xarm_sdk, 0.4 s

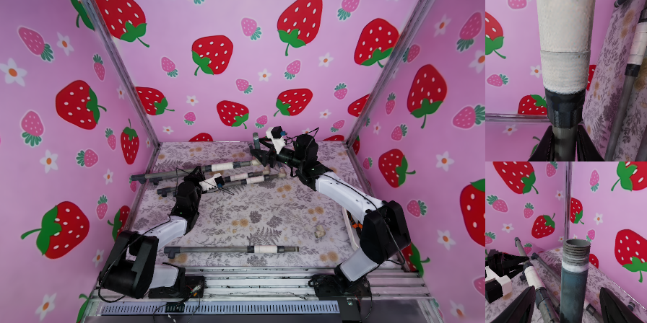R 413 -6 328, 51 86 -6, 86 -51 0, 66. L 401 239 198, 99 -3 -12, -12 -16 -98, 21. Camera -133 45 894, 64 1 -77, -1 -100 -2
right.set_servo_cartesian([412.9, -5.6, 327.9, 175.6, -86.7, 63.7])
right.set_gripper_position(604)
left.set_servo_cartesian([401.4, 239.4, 198.1, -96.7, -9.3, -90.5])
left.set_gripper_position(195)

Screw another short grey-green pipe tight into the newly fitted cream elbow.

right.set_servo_cartesian([415.4, -5.9, 329.0, 177.2, -86.8, 61.4])
right.set_gripper_position(618)
left.set_servo_cartesian([401.4, 239.5, 201.0, -96.1, -9.5, -91.1])
left.set_gripper_position(0)
